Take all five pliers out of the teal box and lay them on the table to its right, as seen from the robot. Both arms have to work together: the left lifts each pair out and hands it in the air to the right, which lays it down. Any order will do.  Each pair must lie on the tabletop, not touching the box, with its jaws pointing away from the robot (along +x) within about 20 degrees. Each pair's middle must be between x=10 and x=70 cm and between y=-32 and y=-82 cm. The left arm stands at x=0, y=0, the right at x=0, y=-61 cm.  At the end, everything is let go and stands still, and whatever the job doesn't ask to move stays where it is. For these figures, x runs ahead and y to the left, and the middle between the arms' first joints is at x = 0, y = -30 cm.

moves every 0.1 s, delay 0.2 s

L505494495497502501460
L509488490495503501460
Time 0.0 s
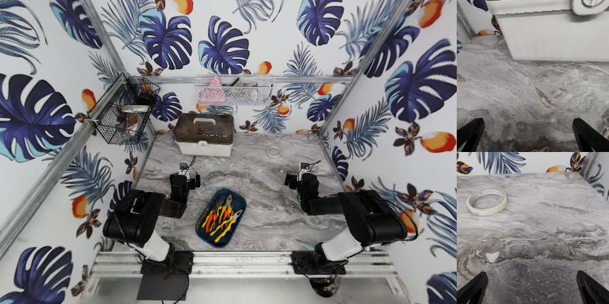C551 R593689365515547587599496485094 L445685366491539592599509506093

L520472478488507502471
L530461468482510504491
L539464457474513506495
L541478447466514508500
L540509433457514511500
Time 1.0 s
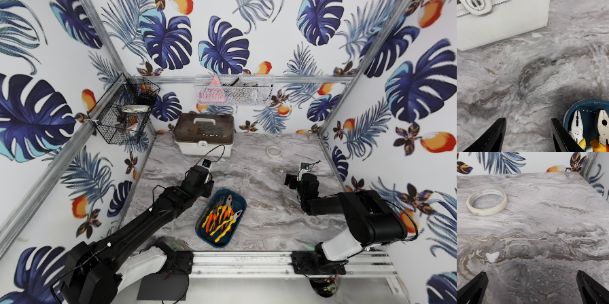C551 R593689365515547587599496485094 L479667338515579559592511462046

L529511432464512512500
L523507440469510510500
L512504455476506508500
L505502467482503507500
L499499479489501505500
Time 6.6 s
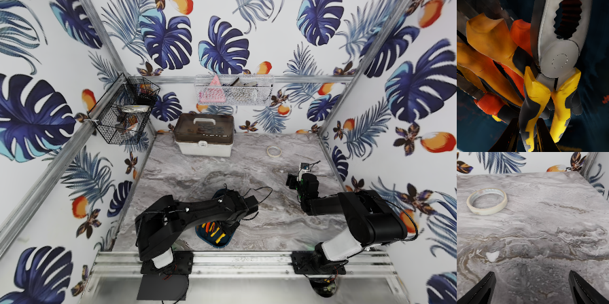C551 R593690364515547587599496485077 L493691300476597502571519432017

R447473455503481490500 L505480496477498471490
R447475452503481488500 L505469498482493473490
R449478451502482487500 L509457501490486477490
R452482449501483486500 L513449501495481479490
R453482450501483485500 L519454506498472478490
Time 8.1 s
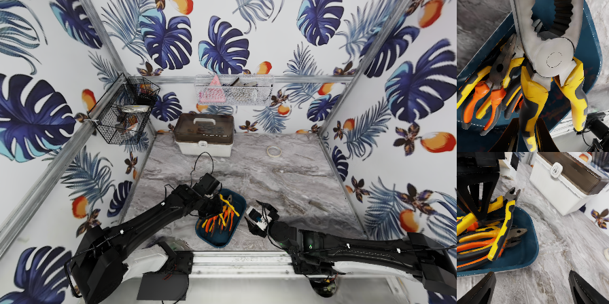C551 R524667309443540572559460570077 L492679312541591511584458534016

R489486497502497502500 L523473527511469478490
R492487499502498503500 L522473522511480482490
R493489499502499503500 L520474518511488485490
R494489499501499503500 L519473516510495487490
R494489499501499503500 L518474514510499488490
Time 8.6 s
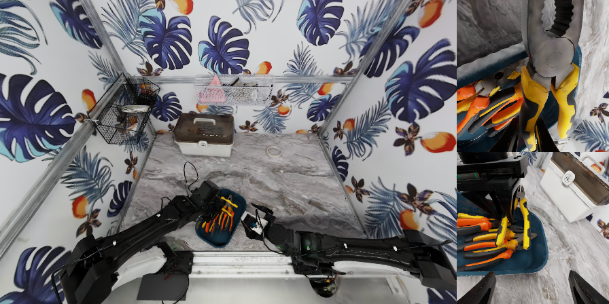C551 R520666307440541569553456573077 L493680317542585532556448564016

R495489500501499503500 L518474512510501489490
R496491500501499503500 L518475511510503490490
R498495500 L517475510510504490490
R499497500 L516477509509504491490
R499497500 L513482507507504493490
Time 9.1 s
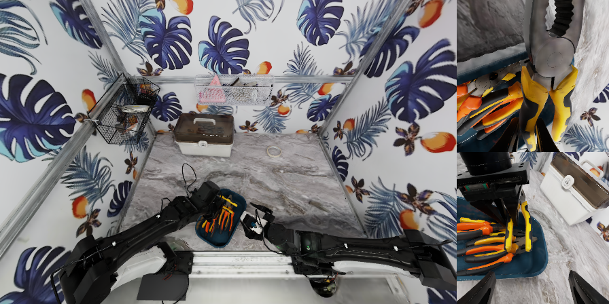C551 R519665307438539568553457573077 L494678319543583536550445566016

L511488505505503495490
L508492503503503497490
L505494502502502498490
L502496501
L501497501
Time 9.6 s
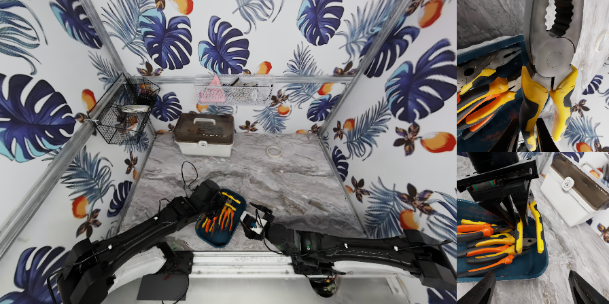C551 R519664307437538568553457573077 L498674321549577540548437561016

L500498501
L500498501
L500498502
L500498501
L501498501
L501498501
L501498501
L500498501
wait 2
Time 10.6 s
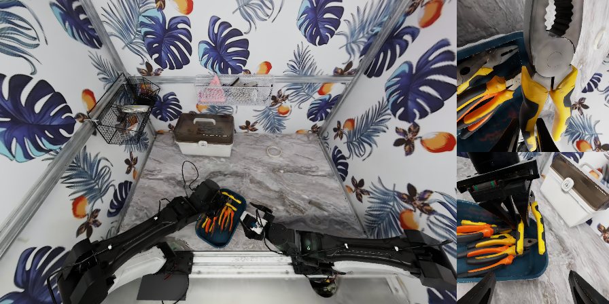C551 R519664307437538568553457573077 L498673321550577540549437560016

hold
hold
R494501505500499502516
R487501511500497504516
R479507521499496504509
R475512528499496503500
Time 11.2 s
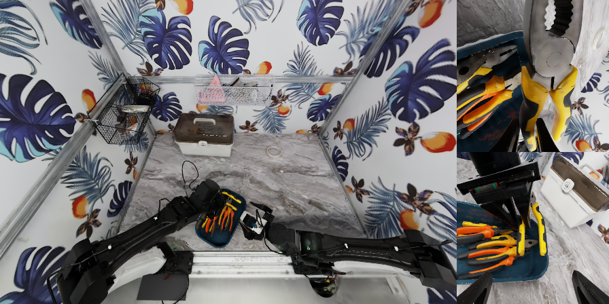C551 R517663307436537567553458574092 L498673321550577540549437560016

R473511525500497502500
R474509520500497503500
R477505514501498503500
R482505513
R489505509500499501500
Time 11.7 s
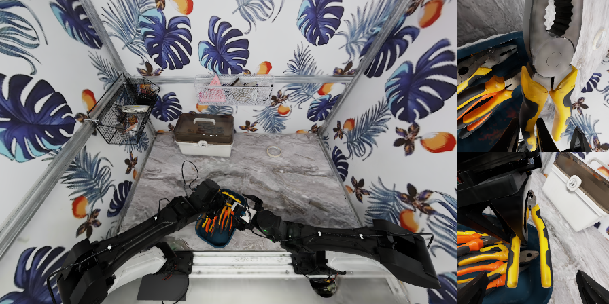C551 R509669317436539566553460575093 L498673321550577540549436560016

R493506507
R497505504
R498506502
R500507501
R500507501
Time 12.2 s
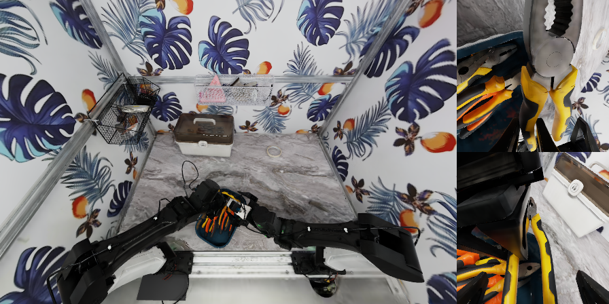C551 R506669320434537566553460575093 L498673321550577540549436560016

R501507501
R501508501
R501507501
R501505501
R501502500
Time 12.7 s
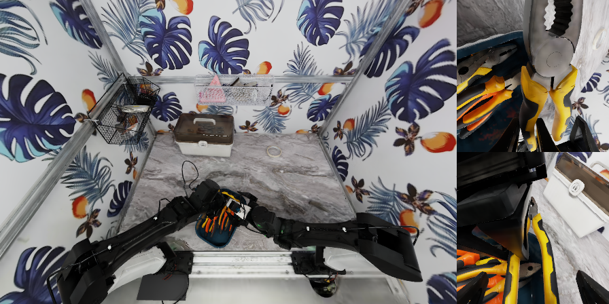C551 R505670320434537566553460575093 L498673321550577540549436560016

hold
hold
R501501500500500499460
R501501500500500499460
R501501500500500499460
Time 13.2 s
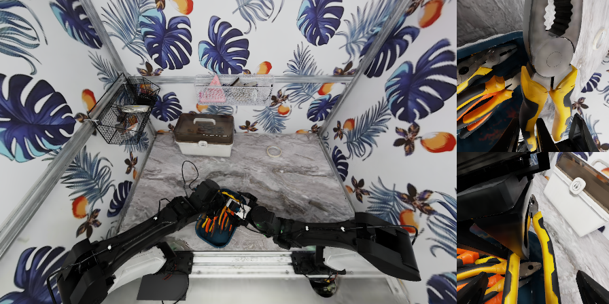C551 R506671320435538566552460575083 L498673321550577540549437560016

R501501500500500499460
R501501500500501499460
R501501500500501499460
R501501500500500499460
hold
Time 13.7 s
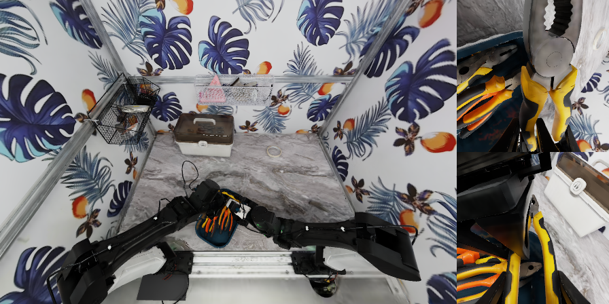C551 R505671320434538565552460575051 L498673321550577540549437560016

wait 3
L500500500500499500514
L500500500500499500510
L500501500500499500508
R498495500 L499503500
R495491500501500505490 L499505499
R494486501502500507490 L496510496497500503500
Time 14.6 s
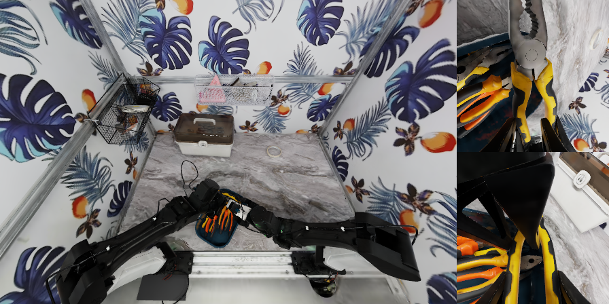C551 R507675320437544565549458576051 L499671322552574543547434559026

R494486502502501507490 L496511495497500503500
R494486503502501507490 L496511495497500503500
R495487503502501507490 L492504492497500503500
R496489502502501506490 L487498488497500503500
R497492502501501505490 L484491485497500503500
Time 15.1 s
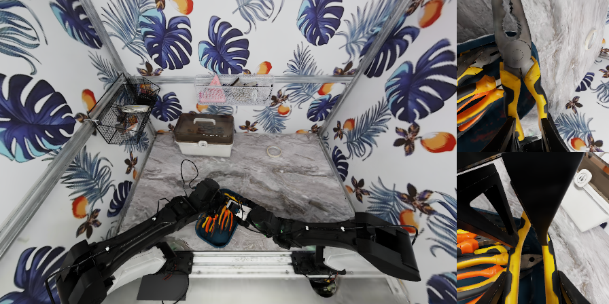C551 R507674320437542565550458576051 L499670322552574543546434559026

R498494501501501503490 L482486485497500503500
R509499498 L487489490498501502500
R519503495 L492494494
R537503498498506501490 L496502496499504504500
R549499503497512504490 L498504498499507506500
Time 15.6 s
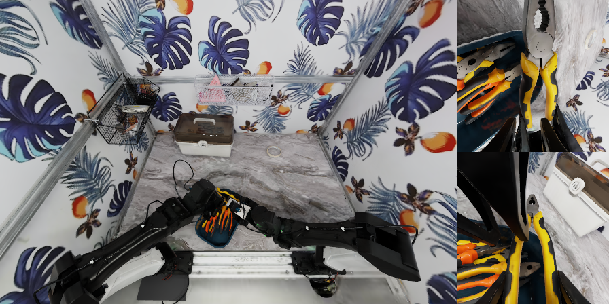C551 R506671320435538566552460575051 L495666318551575542547435559026

R549498524494524510490 L501506501501514510500
R547503543491534512490 L504508504503520514500
R543511555488540512490 L505511505504525517500
R542513557488543513490 L505512505505528519500
R538506558489543515490 L504512504506529520500
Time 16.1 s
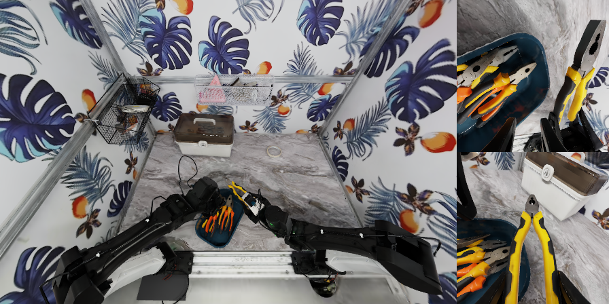C551 R521671326447535577572471563051 L496668319547580538560440552026

R537501557490543516490 L504512504506530521500
R535503555491540515490 L503512504506531521500
R533510551492538513490 L502513505506531522500
R525534534493527508490 L502514504506531522500
R519553519495517503490 L502514503506532523500
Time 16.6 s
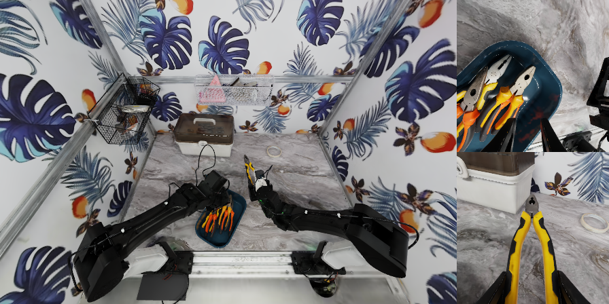C551 R532671350482538591598496520051 L499673323538588529586455525026

R514562504496509498490 L501514503506531523500
R512557498497505496490 L500513504506530522500
R512541498499504497490 L498512504505526520500
R510527499500504497490 L497511503504523518500
R510517500501503497490 L496508502502518515500
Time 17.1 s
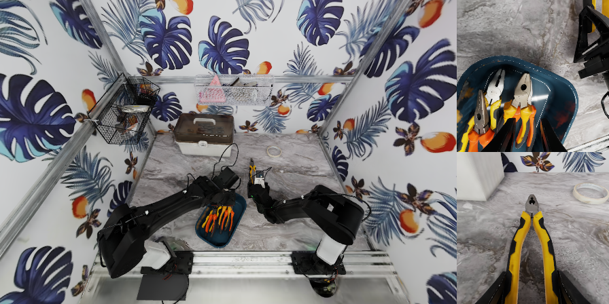C551 R536693356496545589600501504051 L502678325524594524597479485026

R511514499500503496490 L496506501501514512500
R512512498499503495490 L495504500500509508500
R513511497498503494490 L495503498500505506500
R514511496497503494490 L495503497499503504500
R514511496497503493490 L496503497499502503500
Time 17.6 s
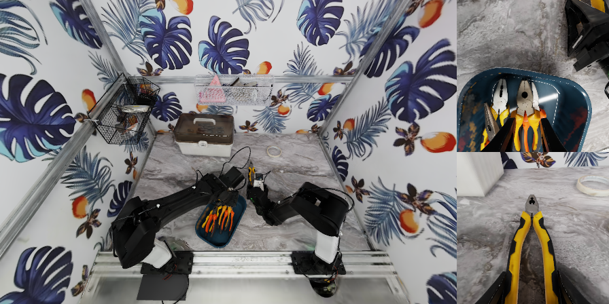C551 R535696357494542591600504504051 L502680326518595524595490470026

R515512496497503493490 L496503497499502503500
R515512496497503493490 L496503498499501503500
R513511496497503493490 L497503498
R510508497498502494490 L499502499
R506505497498501495490
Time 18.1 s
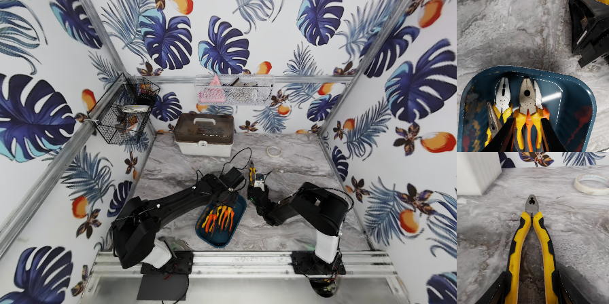C551 R537697357496543590600503503051 L501680326516596523595492469026

R504505498498501496490
R502504498498500497490
R501502499
hold
hold
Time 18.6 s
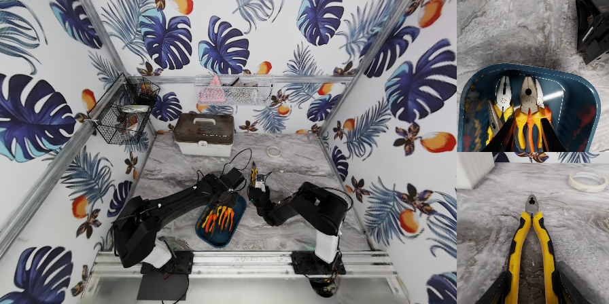C551 R539698356500544590600499501051 L501681326515596523595493468026

hold
hold
R499500500500500500515 L502505502500499499517
R499500500500500500515 L503510504501498499517
R499500500500500500513 L505519506501498499510
R498502499 L505526507
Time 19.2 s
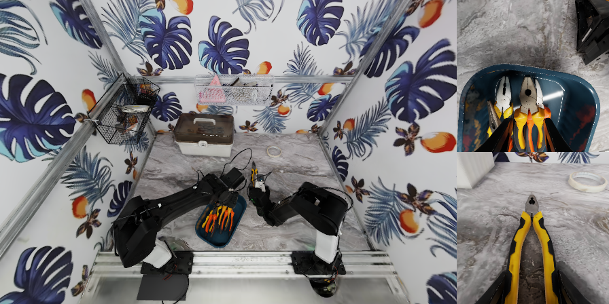C551 R539698356500544590600498501058 L501681326515596523595493468037

R497495499 L502529505
R497488498 L500527503
R497475497 L499519502
R497466496 L499514502500499499500
R499472496 L498510501
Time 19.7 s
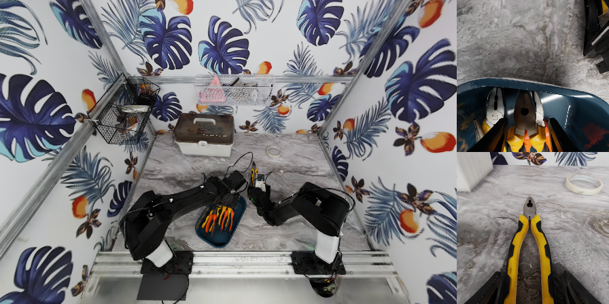C551 R539694356501543590600499500064 L503689328514596523595493469042

R500484495497499498500 L498508500
R502501493495499496500 L497507498
R501508493495499496500 L497506498
R500506494496499498500 L497506498
R499503496497499499500 L497506498
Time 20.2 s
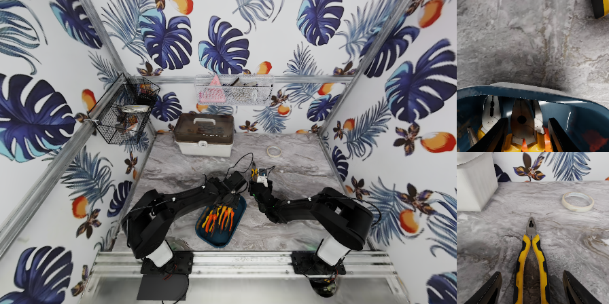C551 R539685357500541591600500500064 L504690328515596524595493469042

R498502496 L497506497
R498501496 L497505498
R497500497 L498503499
R497500498
R497500499
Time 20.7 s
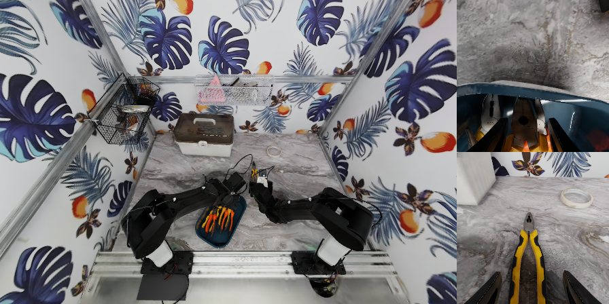C551 R540686356501544590600497500064 L503692327514596523595493469042

R498500500
hold
hold
hold
hold
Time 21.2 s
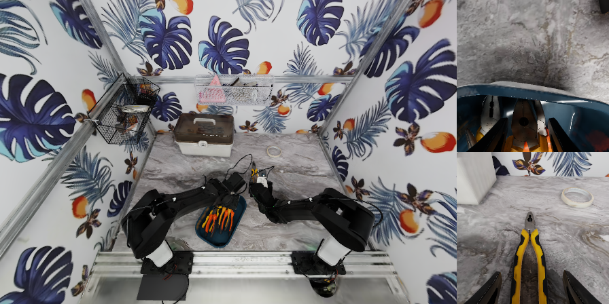C551 R540686355501544590600498500064 L503692328515596523595493469042

R500495498498499499512 L500500500500500500460
R502489497497499497512 L500499500500500500460
R501470495496496497506 L500499500500500500477
R499456493496494496500 L501499500500500500477
R497461482493483494500 L501499500500500500477
R496476472490473492500
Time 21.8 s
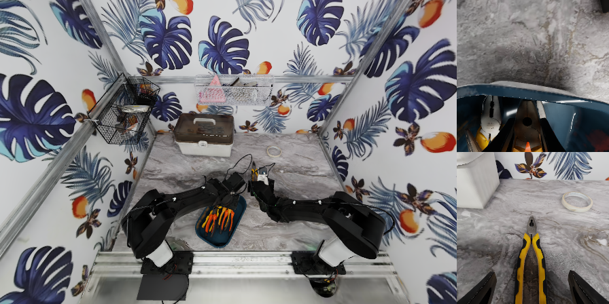C551 R539679355499545589600499502076 L503692328515596523595493469024

R499501459486463487500 L497494497499498501490
R501519450483457484500 L495489494498496502490
R504528446482454483500 L492473492497492502490
R502527443482452484500 L491457491496488502490
R500524444483452486500 L492444494497484501490
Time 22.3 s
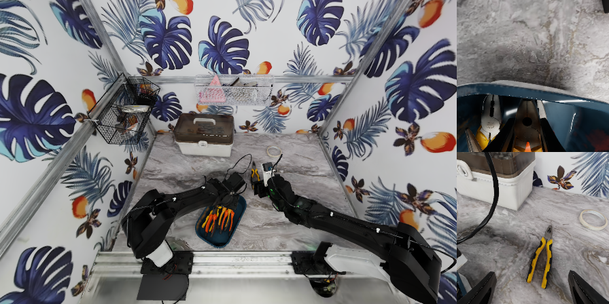C551 R538663345470550581593499536076 L502692327514597522595493471024

R500522443484453488500 L495437497499480498490
R500519451485459489500 L496450504498471498490
R499511459488464492500 L496466510496463498490
R497504472493474496500 L497482515493456500490
R498503481495482497500 L497494519491452501490
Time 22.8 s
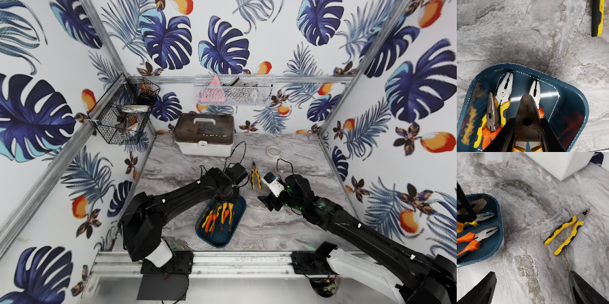C551 R540666327444568547562498578076 L502675328510598520600491498024

R499504487496488498500 L496497521490450501490
R499503493498493499500 L496495520491449501490
R500503497499495500500 L498492519492450500490
R500504498499497500500 L500492517491451499490
R500504498499497500500 L500493513492458499490
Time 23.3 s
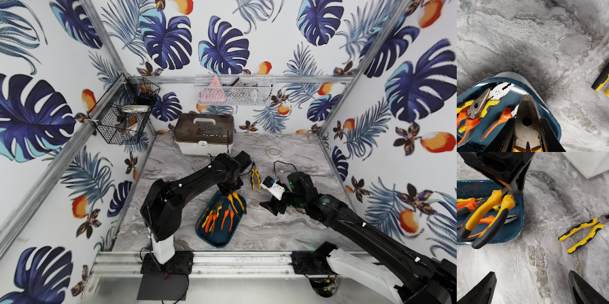C551 R540665323439570537552499586076 L502676337499599512586495550024

R500504499 L499494510492464499490
R500504499 L499493505494475500490
R500504499 L499492502495483500490
R500503499 L499492498496490500490
R501503500 L499492495497494499490
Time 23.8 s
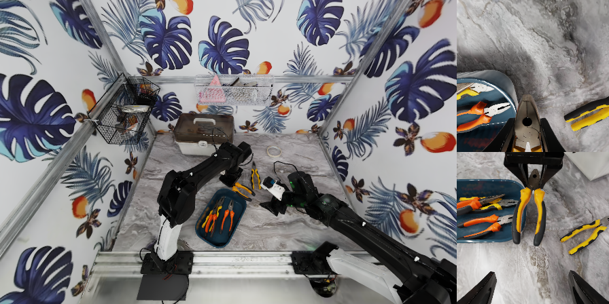C551 R540666323438570535549500587076 L503677346496600504554498584024

R501502500 L498492495498497499490
R501502500 L499492495
L498492496
L498492496
L498492497
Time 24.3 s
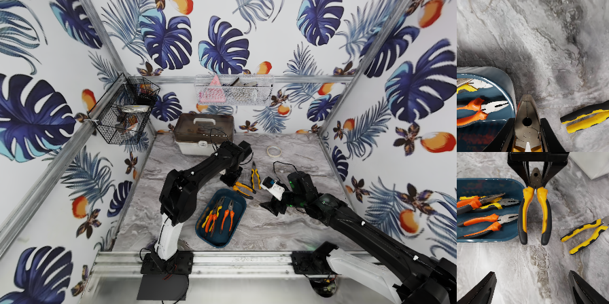C551 R540666323438570535549500587076 L503677346496600503550500586024

L499492498
L501492499
L501493500
L501494500
L501495500
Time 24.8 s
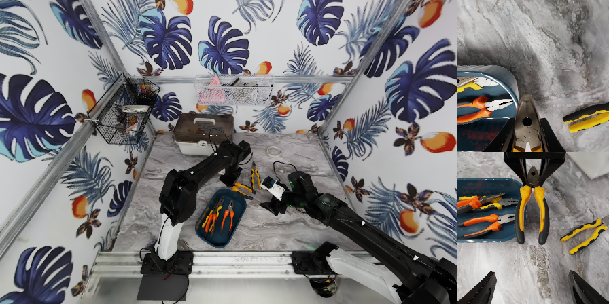C551 R540666323438570535549500587076 L503676345496600501550501587024

L501496500
L501496501
L501496501
L501497501
hold
hold
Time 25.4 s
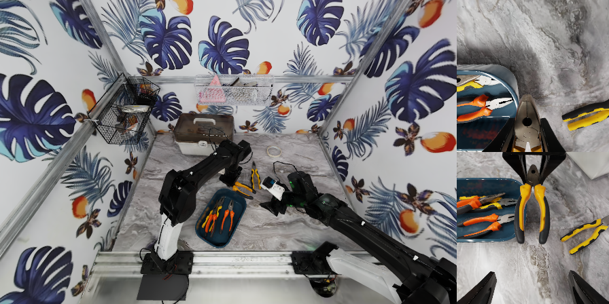C551 R540666323438570535549500587076 L503675345496600501550501587024

hold
hold
R493501506501501502517
R486502512502502505517
R477508519502502507509
R470510524503503509500
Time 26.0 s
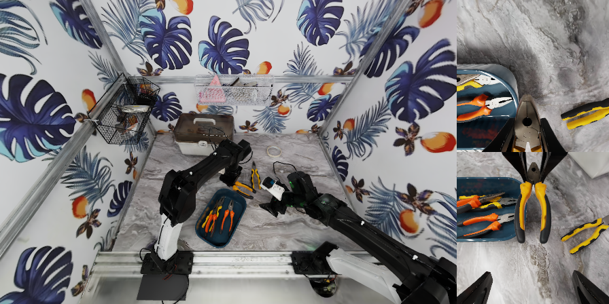C551 R539668323438570535549501587092 L503675345497600502550500587024

R465507523503502507500
R464501522504502506500
R466495522505502505500
R467490524506502504500
R470486524507502505500
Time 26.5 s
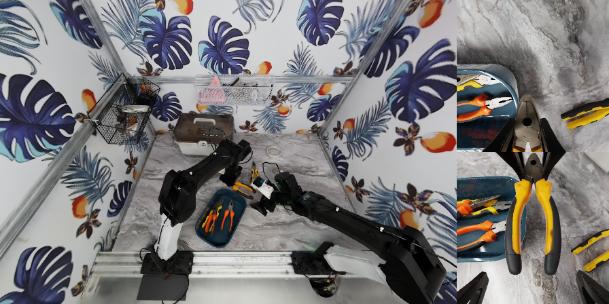C551 R530678327437571531549506587093 L503675345497600502550500587024

R473486522507502504500
R480487517506502504500
R484487514505502503500
R487486512505502503500
R489485511505502503500
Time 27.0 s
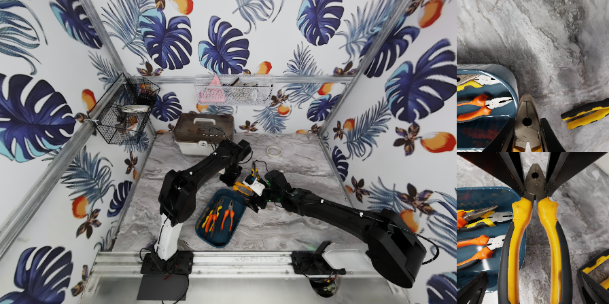C551 R523678331436570532549505587093 L503675345497600502550500587024

R490486510505502503500
R491487510504502503500
R491487510504501503500
R492488508504501503500
R495493505503501502500
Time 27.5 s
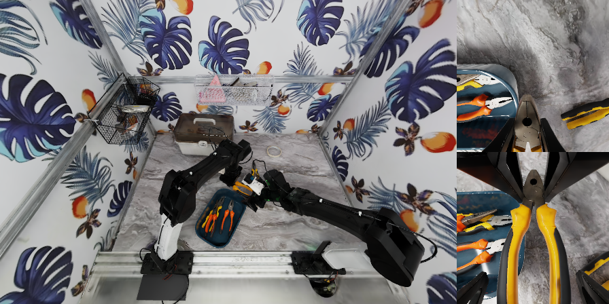C551 R522677332436569534550504587093 L503675345497600502550500587024

R498497502
hold
hold
hold
hold
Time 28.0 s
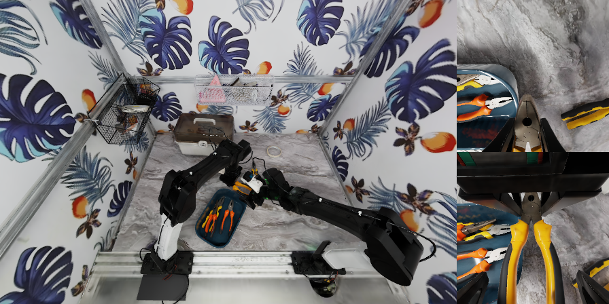C551 R521675334435566536551503586093 L503675345497600502550500587024

R500500500500500500460
R500500500500500500460
R500500500500500500460
R500501500500500500460
R500500500500500500460
R500500500500500500460
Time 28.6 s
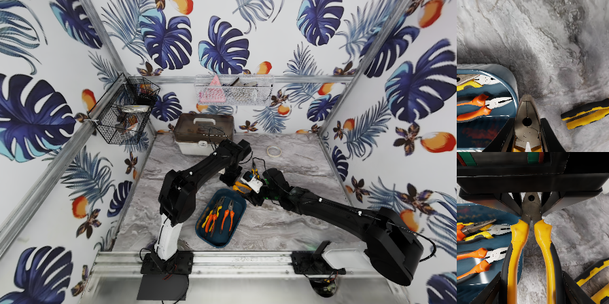C551 R520675334434566536551503586058 L503675345497600502550500587024

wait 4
L500500500500500500519
L500501500500500500519
L500501500500500500517
R499496500 L498502499
R498494501 L498502499
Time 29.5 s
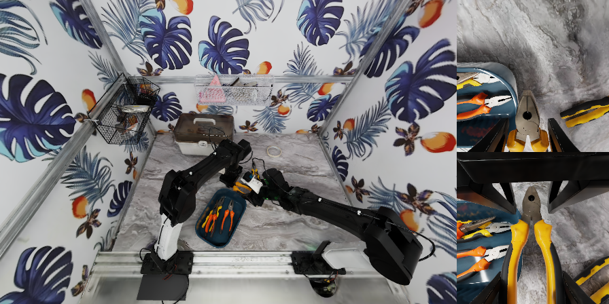C551 R521676334436568536551503586058 L503675345498600502550500587041

R498494501 L498502499
R498494501 L498503499
R498494501 L498503499
R498494501 L498495499
R498494501 L499486499
R498495501 L499478499
R498496500 L499472499
